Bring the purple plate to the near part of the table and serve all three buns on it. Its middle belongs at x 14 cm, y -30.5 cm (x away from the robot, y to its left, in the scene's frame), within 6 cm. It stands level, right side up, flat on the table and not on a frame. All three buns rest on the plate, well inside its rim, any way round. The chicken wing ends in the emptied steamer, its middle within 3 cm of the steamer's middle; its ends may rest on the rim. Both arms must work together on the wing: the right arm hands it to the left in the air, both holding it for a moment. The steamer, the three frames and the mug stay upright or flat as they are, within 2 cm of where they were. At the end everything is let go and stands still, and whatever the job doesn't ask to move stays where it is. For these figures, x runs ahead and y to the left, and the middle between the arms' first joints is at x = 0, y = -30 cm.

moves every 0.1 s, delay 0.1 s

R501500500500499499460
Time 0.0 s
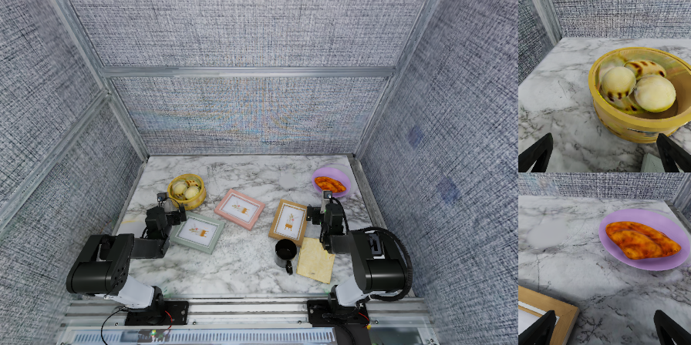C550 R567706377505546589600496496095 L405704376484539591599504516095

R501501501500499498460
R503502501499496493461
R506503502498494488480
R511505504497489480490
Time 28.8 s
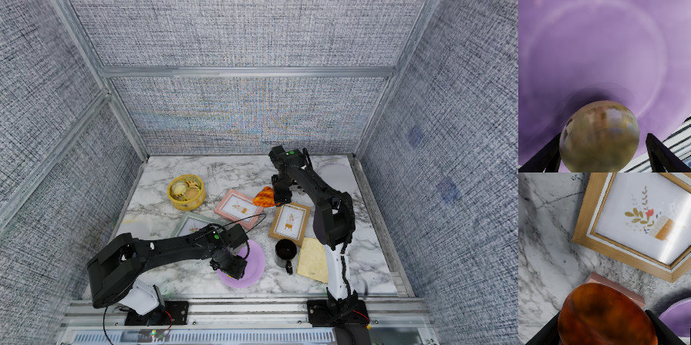C550 R519694378487599505507506400075 L476715311520598492587478456075

L490445515500490502500
L477455524500482505500
L459476537499470509500
L450488547499461510500
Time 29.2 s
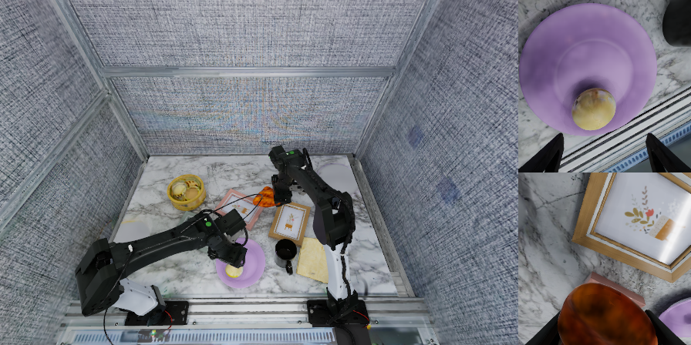C550 R519694378487599505507506400075 L477699316525597496589476460075

L448492555501456510500
L450490560502454509500
L452490562504454508500
L452494563503453508500
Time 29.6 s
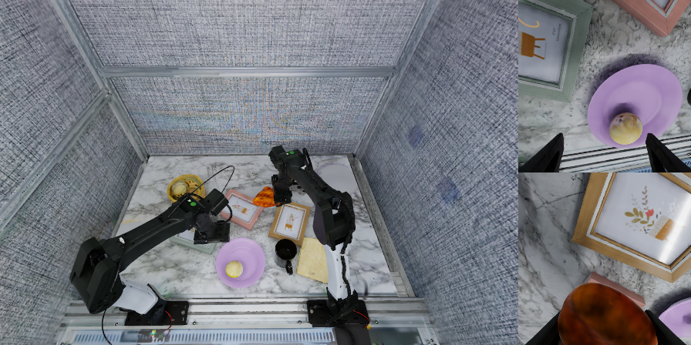C550 R519694378487599505507506400075 L461694335516598507598483507075

L451498562503453509500
L450498562503453508500
L450498563504452508500
L448499562504452508500
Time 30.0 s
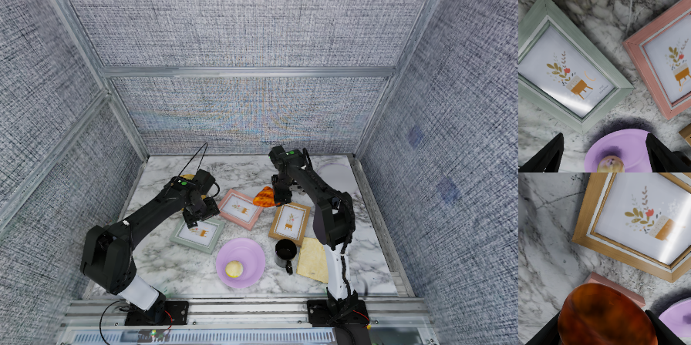C550 R519694378487599505507506400075 L447692355505598517585487552075

L448502562504451508500
L447504560504451508500
L446507559505450508500
L445509558505450508500
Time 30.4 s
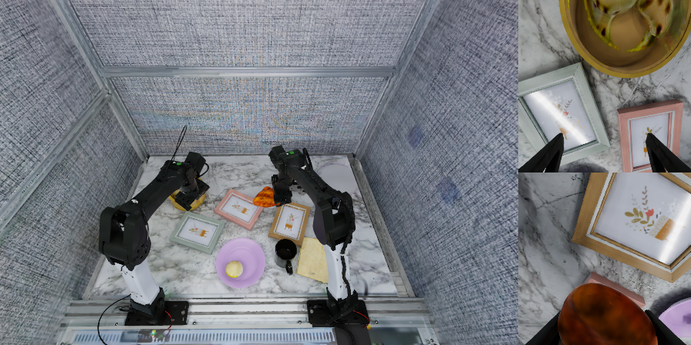C550 R519694378487599505507506400075 L433692377491597522551486585075

L448511553504453508500
L450513547503456508500
L460513531501465507500
L468513517499473506500
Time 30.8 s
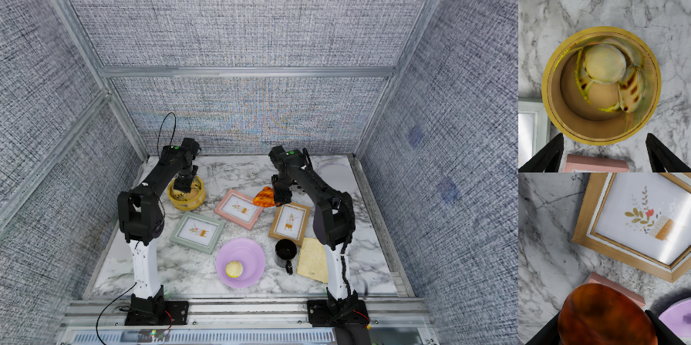C550 R519694378487599505507506400075 L421693396478595524514479597075

L477511504497482505500
L483509499497489505500
L487509496496493504500
L489510496495496504500
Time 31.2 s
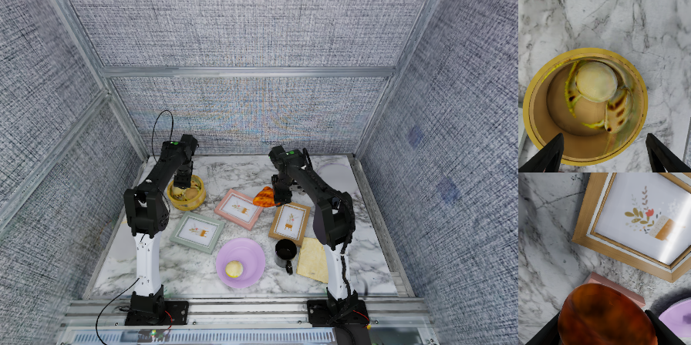C550 R519694378487599505507506400075 L416694402472593521494476597075

L490510497495497504500
L490510498496497504500
L490511498496498504500
L491510497496498503500
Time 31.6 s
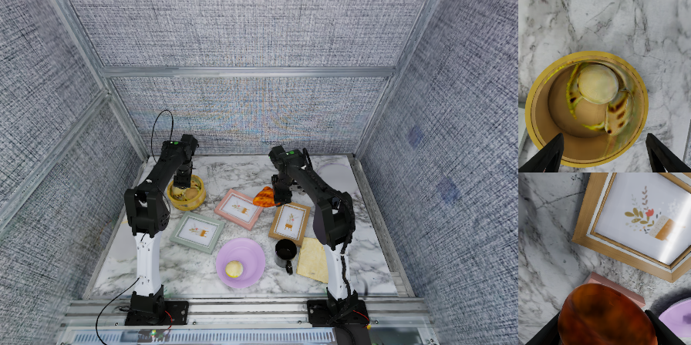C550 R519694378487599505507506400075 L415694402470593520492477597075

L493506498497499502500
L496502499
hold
L501498500
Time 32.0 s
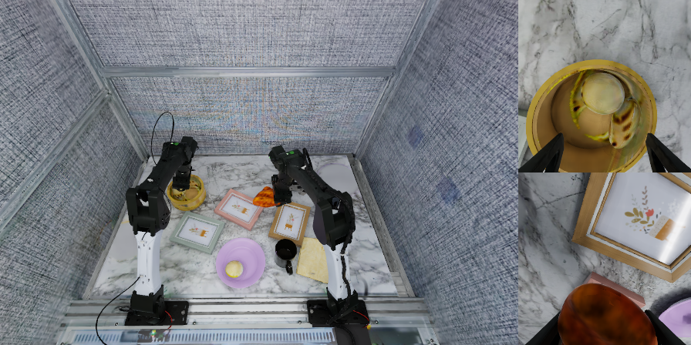C550 R519694378487599505507506400075 L412696401467593516491480598075

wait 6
L498506501
L495512501501502499500
L491523501
L486528503502504499500
L486520509505503499500
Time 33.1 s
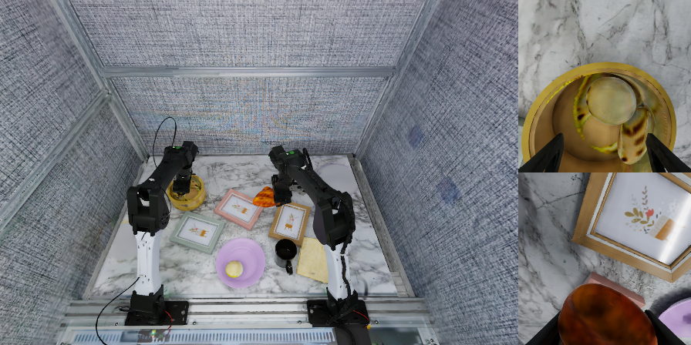C550 R519694378487599505507506400074 L411704399467594512492484598075

L489512514508503498500
L493508517509503498500
L494511515507503498500
L494511512505502498500
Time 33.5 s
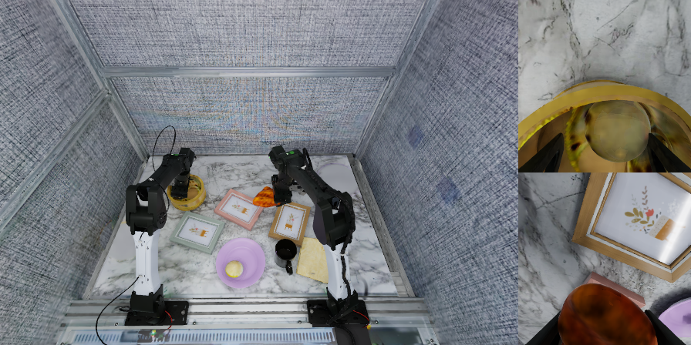C550 R519694378487599505507506400074 L407712401467593514493482598075

L494512510504502498500
L496511506502501498500
L499510503
L501507502
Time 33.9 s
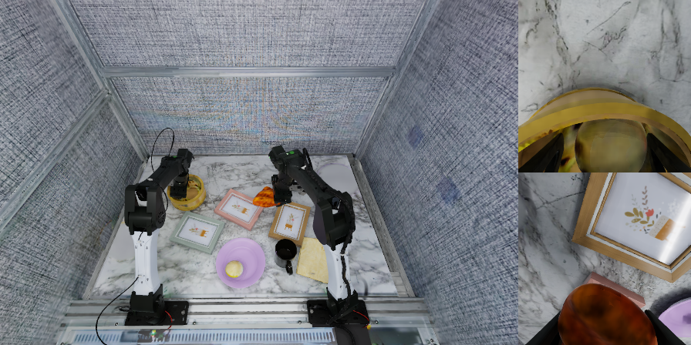C550 R519694378487599505507506400074 L405714403467593517494479598075

L502507501
L502507500499502498460
L502507500499502498460
L501507500499501499464
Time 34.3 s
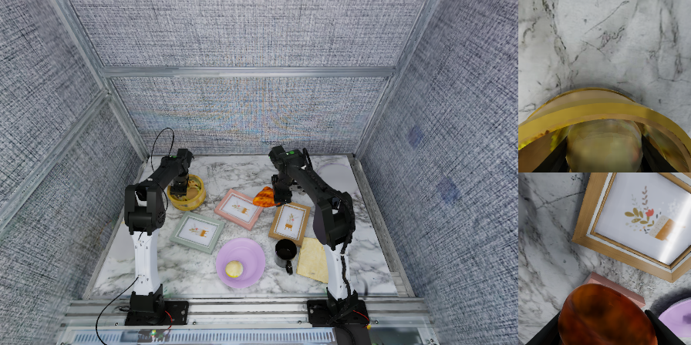C550 R519694378487599505507506400074 L405714403467593518494479598057

L500506500499501499465
L500505499499500499465
L500504499500500499465
L500503499
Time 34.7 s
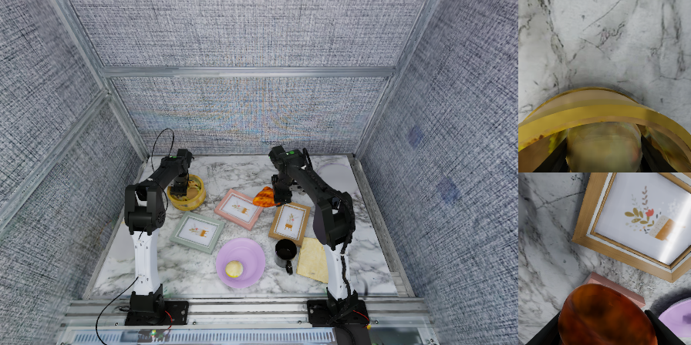C550 R519694378487599505507506400074 L405715403468593518495479598056

L500502499
L500502499
L500502499
L501494499
L502485498
L503470498
L504455499
L504442499
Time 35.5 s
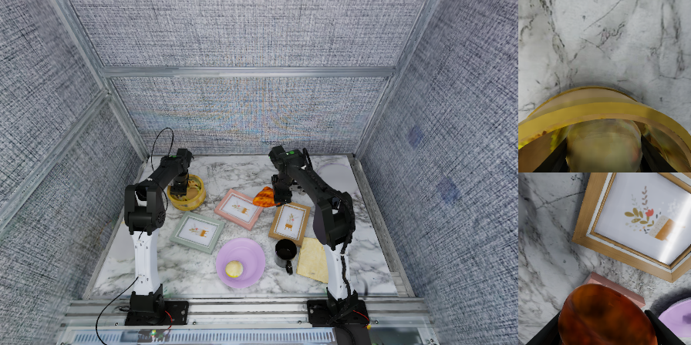C550 R519694378487599505507506400074 L405713403469593518495479598056

L504438496
L503451491
L502466489
L502482488496499501490
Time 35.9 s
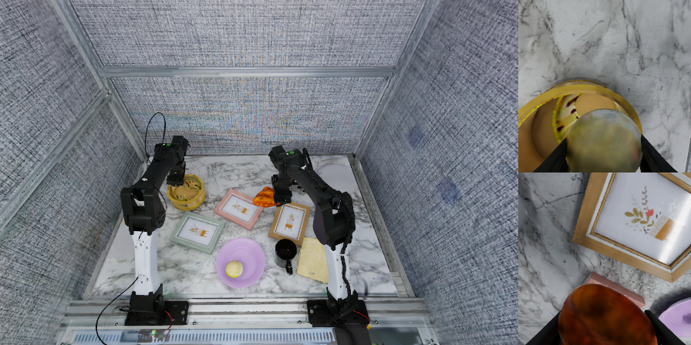C550 R519694378487599505507506400074 L405698406469593521495476597056

L502488490497499501490
L502492494
L502494496
L502493498
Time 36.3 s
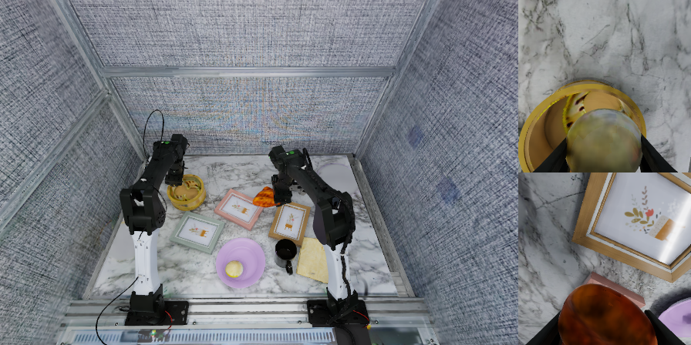C550 R519694378487599505507506400074 L405696404469593518495479598056

L502493498
L502493499
L502495500
L501495500
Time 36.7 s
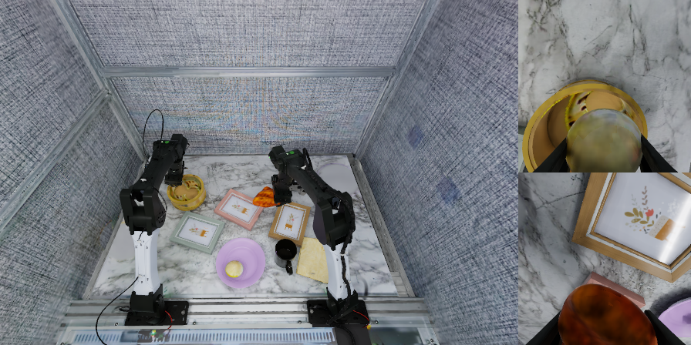C550 R519694378487599505507506400074 L405695403469593517494480598056

L500496501
L499497500
L499497501
L499499500
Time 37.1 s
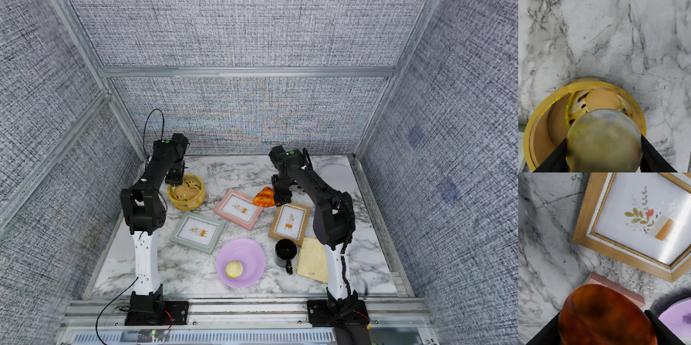C550 R519694378487599505507506400074 L406694403469593518494479598056

hold
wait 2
L503497497500502500490
L507496494500504500490
L518491483500510500490
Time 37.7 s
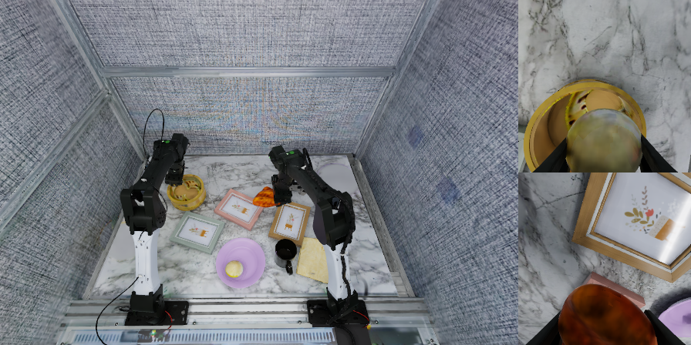C550 R519694378487599505507506400074 L406695402468593517494480598056

L527481475502515499490
L542471463505524499490
L554466458507530498490
L562475453506535497490
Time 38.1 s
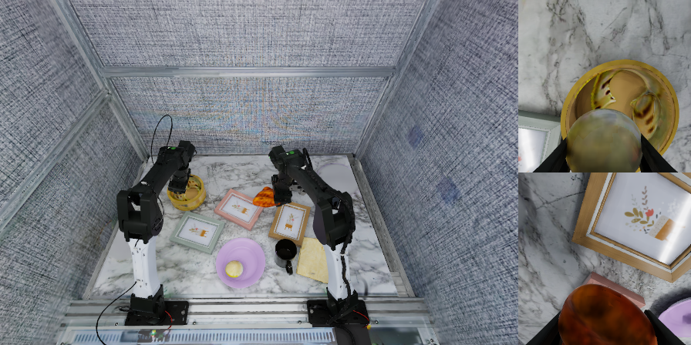C550 R519694378487599505507506400074 L415694391469594517510485598056

L566486453505537496490
L565499452504538496490
L564506452503537496490
L565508452503537495490
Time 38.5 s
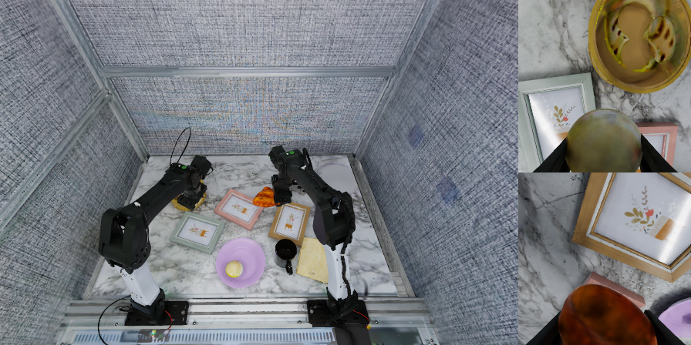C550 R519694378487599505507506400074 L435691371478594528546485588056

L566509453503537495490
L566510451503536495490
L566511450503536495490
L565512450503535494490
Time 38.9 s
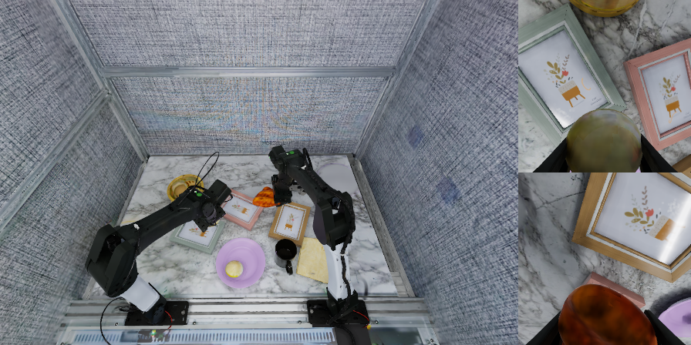C550 R519694378487599505507506400074 L455696352491594533576485563056

L563512451502534494490
L554512460502528494490
L545512468502523494490
L530520481501515494490
